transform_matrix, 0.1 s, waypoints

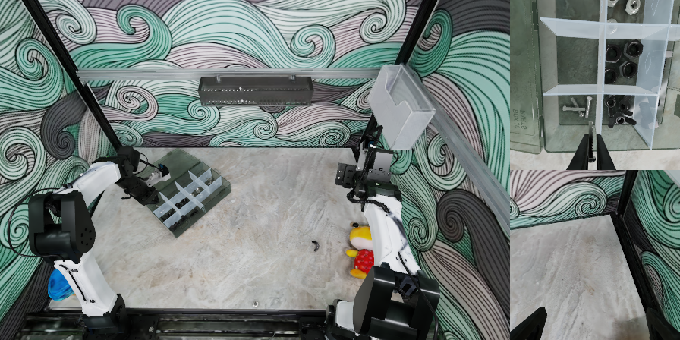R 400 -400 245, 76 -15 -64, -20 -98 0, 92. L 398 295 91, 16 -22 -96, -64 -77 7, 7. Camera -109 -85 866, 64 1 -76, 1 -100 -1
right matrix: 0.623 -0.197 0.757 0.400 -0.128 -0.980 -0.149 -0.400 0.772 -0.004 -0.636 0.245; gripper: 0.092
left matrix: 0.755 -0.637 0.156 0.398 -0.602 -0.768 -0.219 0.295 0.259 0.071 -0.963 0.091; gripper: 0.007

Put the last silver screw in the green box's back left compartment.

right matrix: 0.617 -0.195 0.763 0.399 -0.125 -0.981 -0.149 -0.399 0.777 -0.003 -0.629 0.245
left matrix: 0.735 -0.641 0.223 0.420 -0.608 -0.768 -0.203 0.302 0.301 0.014 -0.954 0.095; gripper: 0.000
